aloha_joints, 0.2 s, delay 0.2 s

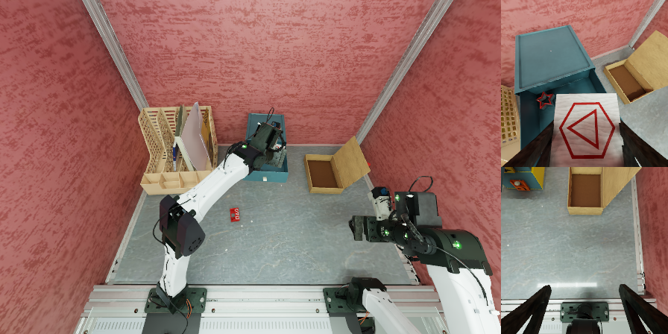R joints -3 47 65 -78 -2 -3, 178 -310 233, 50 0 -86, 0 -100 1, 93. L joints -39 117 119 -43 -10 -9, 458 -29 260, 68 -34 -65, -43 -90 2, 78. Camera -47 59 799, 63 -1 -78, 0 -100 1
[-0.686, 2.042, 2.080, -0.742, -0.171, -0.165, 0.83, -0.045, 0.822, 1.137, -1.356, -0.033, -0.045, 0.99]

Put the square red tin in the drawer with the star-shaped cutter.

[-0.670, 2.164, 2.285, -0.788, -0.230, -0.226, 0.40, -0.045, 0.822, 1.137, -1.356, -0.033, -0.045, 0.99]
